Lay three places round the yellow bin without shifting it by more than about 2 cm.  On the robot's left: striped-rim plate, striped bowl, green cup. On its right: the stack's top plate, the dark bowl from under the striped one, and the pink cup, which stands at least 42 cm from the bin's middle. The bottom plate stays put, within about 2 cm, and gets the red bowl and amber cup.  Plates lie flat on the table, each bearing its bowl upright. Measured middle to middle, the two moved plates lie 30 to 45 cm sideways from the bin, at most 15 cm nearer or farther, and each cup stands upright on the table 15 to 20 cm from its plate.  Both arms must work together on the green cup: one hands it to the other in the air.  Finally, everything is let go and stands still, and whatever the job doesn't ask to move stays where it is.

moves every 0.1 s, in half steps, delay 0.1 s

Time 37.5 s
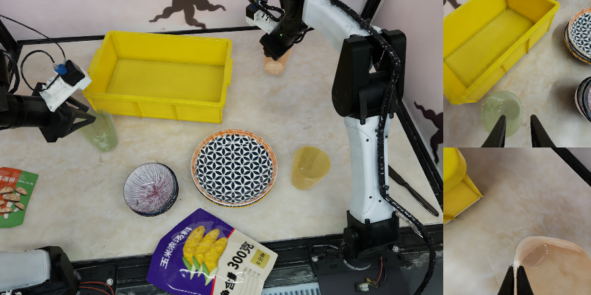C560 R537658418475591534569491572005 L434637350553570547560508420025

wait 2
R500484500
R500466498
R524440500500504500496
R548420502502510500496
R595442498500516500496
R641470494498522498496
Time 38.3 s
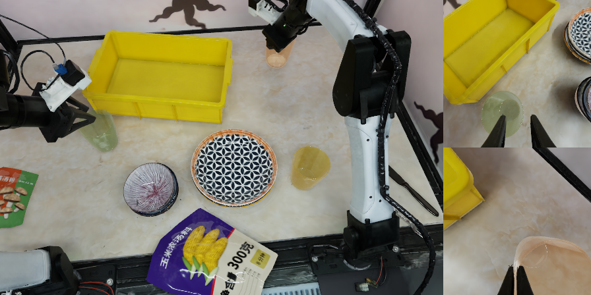C560 R539651419475590536570491571005 L434637350553570547560508420025

R653492489498522498496
R639490489502520498496
R587488497510510499496
R548488506514504499496
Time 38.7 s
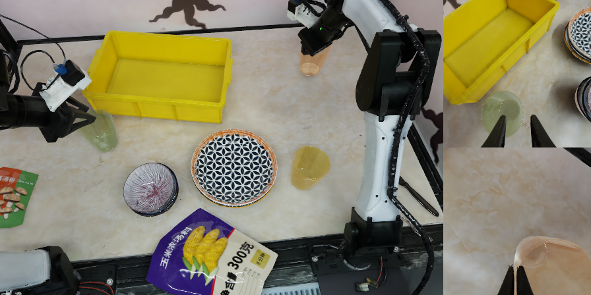C560 R565656417482593532581496559005 L434637350553570547560508420025

R509488509516496499496
R499488510516496499496
R499492508512496499496
R500496506508496499496
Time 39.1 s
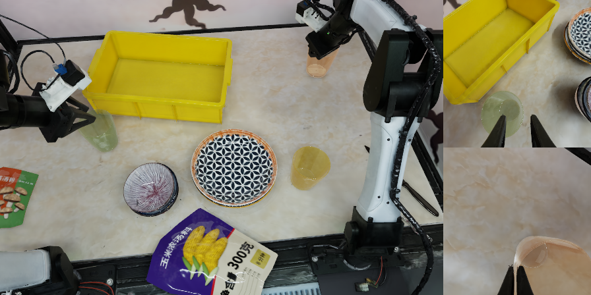C560 R568658417482592536581494558005 L434637350553570547560508420025

R500498504506496499496
R500500500506496499496
hold
hold
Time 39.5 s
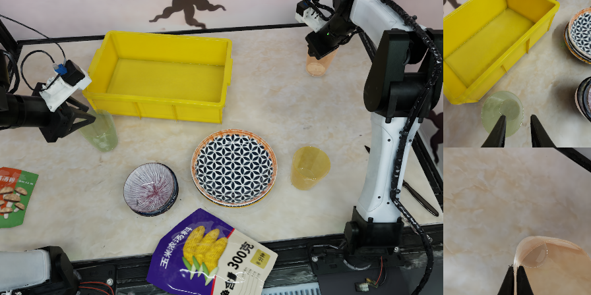C560 R568658418482591538581492558005 L434637350553571547560508420025

R500500496
R500500494
R500500494
R500500494
